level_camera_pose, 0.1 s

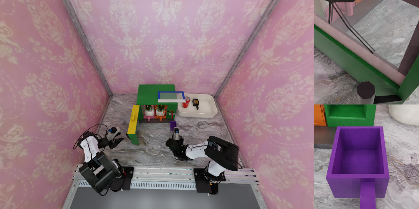R 145 831 363, 4 43 90, 100 -7 -1, 12. L -258 740 306, 67 51 54, 64 -1 -77, 47. Camera 889, 0 78 63, 100 0 0
R536708341504543590600493499012 L436685326567551554564499423047

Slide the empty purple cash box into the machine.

R533705345496542591600498505000 L436685326567551554563499423047
